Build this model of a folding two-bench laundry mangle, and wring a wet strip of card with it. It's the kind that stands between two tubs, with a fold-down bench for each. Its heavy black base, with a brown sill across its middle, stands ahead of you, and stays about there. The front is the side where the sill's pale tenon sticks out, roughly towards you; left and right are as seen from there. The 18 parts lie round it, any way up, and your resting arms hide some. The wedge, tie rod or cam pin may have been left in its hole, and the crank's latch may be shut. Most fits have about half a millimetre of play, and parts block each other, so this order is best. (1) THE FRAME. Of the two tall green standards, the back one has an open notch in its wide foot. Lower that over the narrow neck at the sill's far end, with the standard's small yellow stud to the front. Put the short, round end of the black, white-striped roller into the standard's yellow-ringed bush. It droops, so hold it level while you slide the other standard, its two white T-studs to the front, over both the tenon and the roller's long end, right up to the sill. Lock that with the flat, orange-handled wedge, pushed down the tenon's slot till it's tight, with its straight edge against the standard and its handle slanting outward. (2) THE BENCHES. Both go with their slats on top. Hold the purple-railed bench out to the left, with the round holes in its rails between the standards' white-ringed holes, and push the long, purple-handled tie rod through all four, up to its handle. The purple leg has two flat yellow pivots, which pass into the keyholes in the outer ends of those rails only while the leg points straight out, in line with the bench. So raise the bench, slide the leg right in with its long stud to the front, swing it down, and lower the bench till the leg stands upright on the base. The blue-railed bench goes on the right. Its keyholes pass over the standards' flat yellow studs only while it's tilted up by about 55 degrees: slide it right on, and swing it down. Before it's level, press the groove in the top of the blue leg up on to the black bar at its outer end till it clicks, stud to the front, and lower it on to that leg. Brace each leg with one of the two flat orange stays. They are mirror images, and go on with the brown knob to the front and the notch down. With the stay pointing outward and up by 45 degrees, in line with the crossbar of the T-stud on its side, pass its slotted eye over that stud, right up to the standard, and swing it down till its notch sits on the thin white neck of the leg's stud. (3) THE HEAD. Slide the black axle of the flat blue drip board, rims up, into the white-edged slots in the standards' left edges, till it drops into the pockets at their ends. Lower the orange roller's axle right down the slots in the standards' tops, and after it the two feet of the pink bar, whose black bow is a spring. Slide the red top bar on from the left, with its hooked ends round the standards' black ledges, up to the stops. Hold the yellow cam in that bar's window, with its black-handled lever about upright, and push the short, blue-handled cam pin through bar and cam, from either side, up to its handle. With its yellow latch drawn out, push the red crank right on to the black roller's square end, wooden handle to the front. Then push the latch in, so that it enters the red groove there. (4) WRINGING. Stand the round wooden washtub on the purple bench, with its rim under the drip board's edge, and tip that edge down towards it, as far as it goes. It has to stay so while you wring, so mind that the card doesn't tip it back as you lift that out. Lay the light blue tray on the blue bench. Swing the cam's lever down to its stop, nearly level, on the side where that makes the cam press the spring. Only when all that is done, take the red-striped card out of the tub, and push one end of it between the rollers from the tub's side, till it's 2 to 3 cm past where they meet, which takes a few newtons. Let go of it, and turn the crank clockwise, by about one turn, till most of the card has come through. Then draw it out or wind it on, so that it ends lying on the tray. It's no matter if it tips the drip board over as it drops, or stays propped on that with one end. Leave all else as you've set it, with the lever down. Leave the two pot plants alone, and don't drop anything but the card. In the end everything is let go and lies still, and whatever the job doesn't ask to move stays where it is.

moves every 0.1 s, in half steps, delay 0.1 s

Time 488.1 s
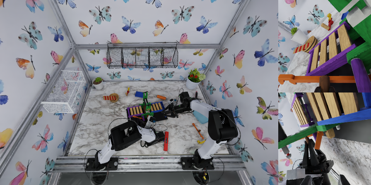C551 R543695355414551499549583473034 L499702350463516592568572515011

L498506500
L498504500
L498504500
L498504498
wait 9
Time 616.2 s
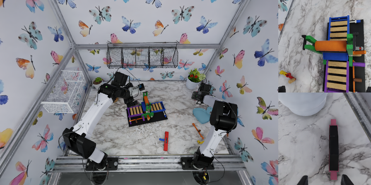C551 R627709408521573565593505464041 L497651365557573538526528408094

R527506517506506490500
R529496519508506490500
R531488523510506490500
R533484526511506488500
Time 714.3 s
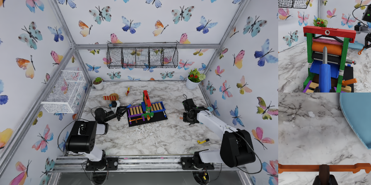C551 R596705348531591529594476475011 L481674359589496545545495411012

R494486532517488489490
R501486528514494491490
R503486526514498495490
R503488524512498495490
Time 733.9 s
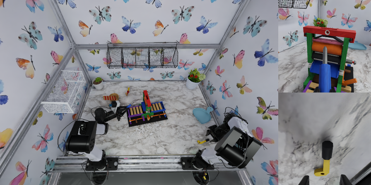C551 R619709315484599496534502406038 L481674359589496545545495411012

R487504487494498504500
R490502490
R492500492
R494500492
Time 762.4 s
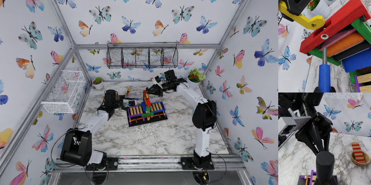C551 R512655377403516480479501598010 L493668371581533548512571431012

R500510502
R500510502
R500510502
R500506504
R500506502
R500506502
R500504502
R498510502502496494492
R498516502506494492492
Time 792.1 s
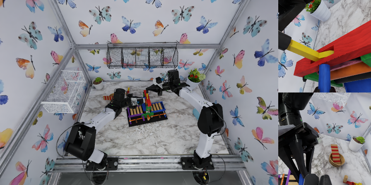C551 R512651380402517496492475596000 L505668373581533549514569429012

R499510470512488501500
R499512470512488503500
R500512468512488503500
R500512468512488503500
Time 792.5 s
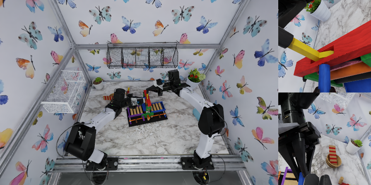C551 R512651379402517495490467594000 L505668373581533549514569429012

R499510470512488503500
R497510470514488503500
R498510468514488503500
R498510468514488503500
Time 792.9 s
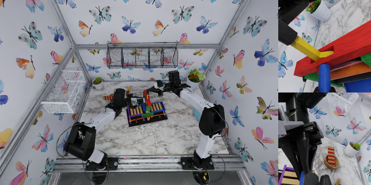C551 R512651378402516494488459590000 L505668373581533549514569429012

R497510470512488503500
R499512470512488503500
R499512470512488505500
R499514470514490505500
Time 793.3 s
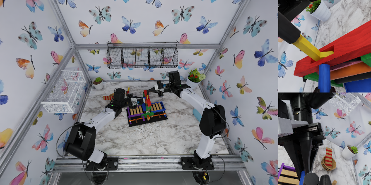C551 R512651376402516493486451586000 L505668373581533549514569429012

R499514472514492505500
R497512472514492503500
R497512474514492503500
R497512474514494503500
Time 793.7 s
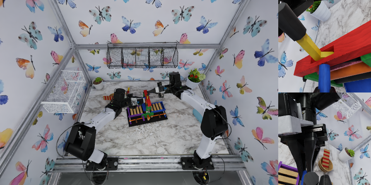C551 R513651375401515493486444581000 L505668373581533549514569429012

R499514472514494503500
R499516474514494503500
R499514476514494503500
R497516478514496503500
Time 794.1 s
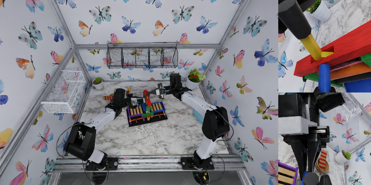C551 R513651373401514493486436576000 L505668373581533549514569429012

R497514478510496502500
R497514482
R497514486
R497514486
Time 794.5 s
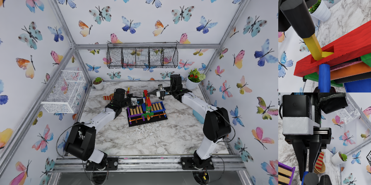C551 R513651372401512493487432572000 L505668373581533549514569429012

R497514486
R497514486
R497514488494496498500
R498512492
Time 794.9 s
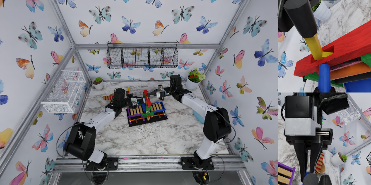C551 R513652371401512493486431571000 L505668373581533549514569429012

R500510494
R500508496
R500506496
R500506498
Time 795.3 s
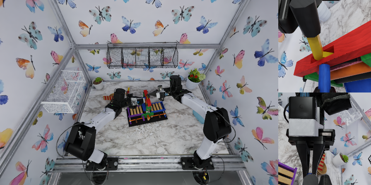C551 R513652370401513492485432571000 L505668373581533549514569429012

R500504500
hold
R500504498506500500500
R500504496510502502500
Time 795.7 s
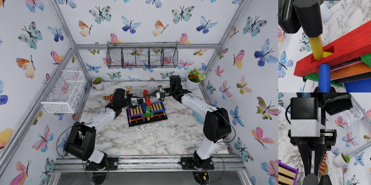C551 R513653370401513491485433572000 L505668373581533549514569429012

R500504494516502503500
R502496496522502505500
R502484500524502505500
R502482500524502507500
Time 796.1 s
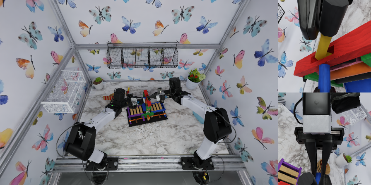C551 R513656368401513491484431571000 L505668373581533549514569429012

R502484502524502505500
R502484500522504505500
R502484500522504505500
R502484500522504505500
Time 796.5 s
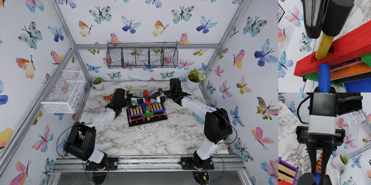C551 R513656367401512491485426566000 L505668373581533549514569429012

R502482504522504505500
R502484504522504505500
R502484504522504505500
R502486504522504505500
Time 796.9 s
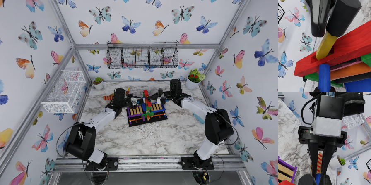C551 R513656366401511491486423562000 L505668373581533549514569429012

R502484504522504505500
R502484504520504505500
R502484502520504505500
R502484502522506505500
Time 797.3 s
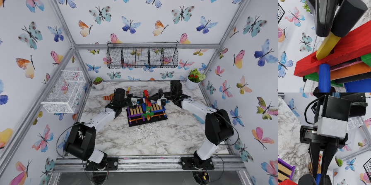C551 R513657366401510492487419558000 L505668373581533549514569429012

R502484502522506505500
R502484504522506505500
R502484508522506505500
R502484508522506505500
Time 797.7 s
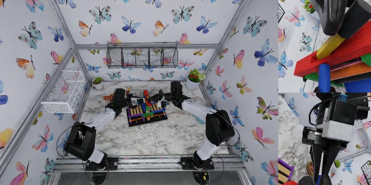C551 R513657364401510491487417554000 L505668373581533549514569429012

R502484508522506505500
R502486508522506505500
R502486506522506505500
R502488506520506505500
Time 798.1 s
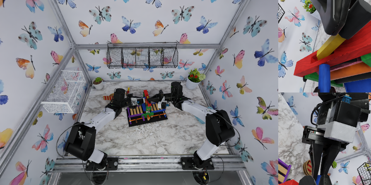C551 R513657364401508492489413548000 L505668373581533549514569429012

R502488506520506505500
R502488506520506505500
R502488506520506503500
R502490506520506503500
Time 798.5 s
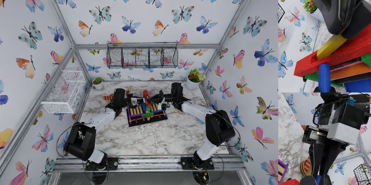C551 R514658364401507492490410543000 L505668373581533549514569429012

R502490506520508505500
R502492504518508505500
R502490506518508505500
R502490506518506503500
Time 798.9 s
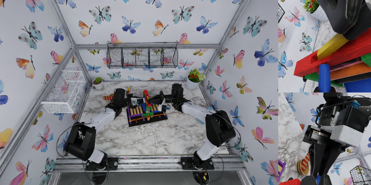C551 R514658363400507493491408538000 L505668373581533548514569429012

R500492506518506503500
R500494506518506503500
R502494506518506505500
R502496506516506505500
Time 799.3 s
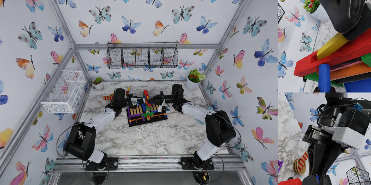C551 R514658363400506493492406532000 L505668373581533548514569429012

R502496506516506503500
R502498506514506503500
R500500504514506503500
R500502504514506503500
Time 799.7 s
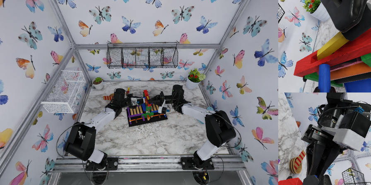C551 R514658362400505494494404527000 L505668373581533548514569429012

R500504504514506503500
R500506504512504503500
R500506504508504502500
R500506504504504500500
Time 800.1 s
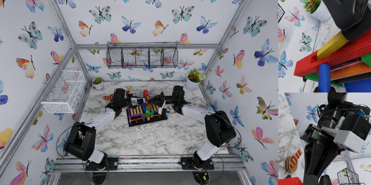C551 R514658362400503495496402520000 L505668373581533548514569429012

R500506504
R500506506
R500506506
R500506506
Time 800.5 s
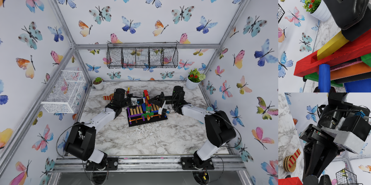C551 R514658362400503495496402518000 L505668373581533548514569429012

R500506504
R500506504
R500506502
R500504504
R500504502
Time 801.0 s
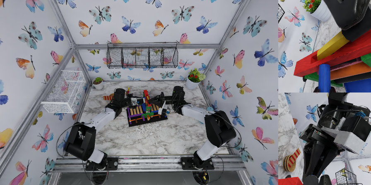C551 R514658362400503495496402518000 L505668373581533548514569429012

R500504502
R500504504
R500504502
R500504502
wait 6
L500500500500500500514
L500500500500500500514
L500500500500500500511
hold
R500490498502498500500 L481496487498502500500
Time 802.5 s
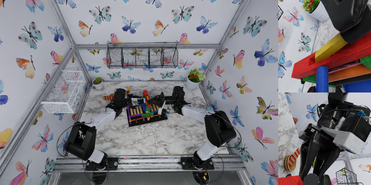C551 R514658362400503496496402518000 L506668373581534548514569428024

R502480494 L465496472496504502500
R514474495502496500500 L447492481488492499500
R528470495 L432488495482480495500
R544466498504494502500 L443504517470472493500
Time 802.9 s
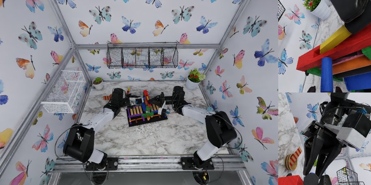C551 R514658362400504497495402520000 L502667373580535550516568428024

R556462499506494502500 L454522538462466492500
R542462494508492504500 L465532554458462492523
R523454487514490507500 L467536567458460490523
R509450480518488509500 L461544568456456490512
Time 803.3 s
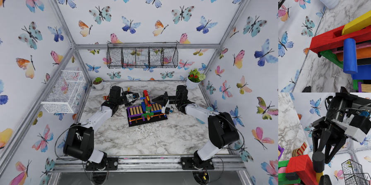C551 R521660365400507500493404526000 L496668380573539556529556422041

R507450482518488509500 L459544566458454490500
R507450482520490509500 L457542564460454490500
R505450484520490509500 L457542562462454490500
R505454486518490507500 L453546562463452488500
